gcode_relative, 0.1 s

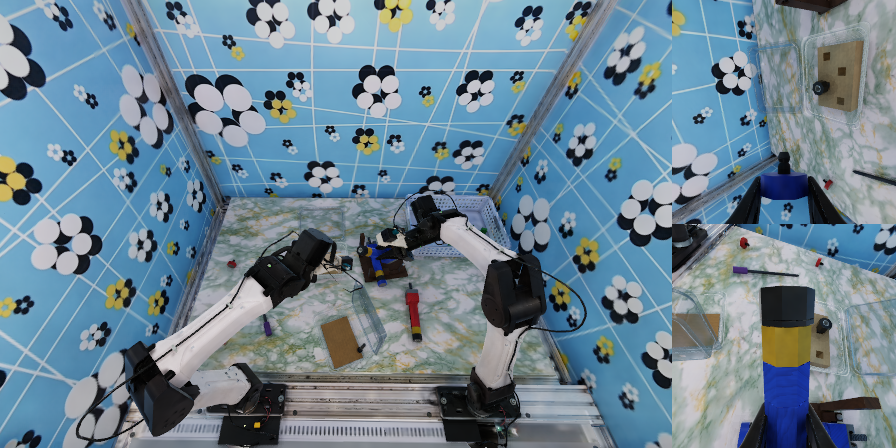R 359 -57 174, -7 83 -55, 96 21 20, 26. L 306 146 260, 77 -2 -63, -63 6 -77, 29. Camera -124 65 896, 64 1 -77, 1 -100 0

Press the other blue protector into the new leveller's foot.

T1 G91 G1 X0.0 Y0.0 Z0.0 A0.0 B0.0 C0.0 S0.4
T2 G91 G1 X0.7 Y-8.2 Z-0.3 A1.5 B-0.1 C-1.6 S0.0
